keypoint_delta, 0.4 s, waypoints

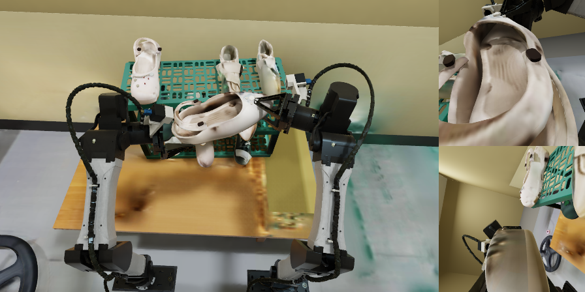R 108 471 433, -92 6 39, 16 95 25, 45. L -77 530 398, 97 16 20, 16 20 -97, 87. Camera 998, 1 83 55, 100 -2 0

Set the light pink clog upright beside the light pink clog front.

R499505504509546514494460490 L501499500500504495497501508
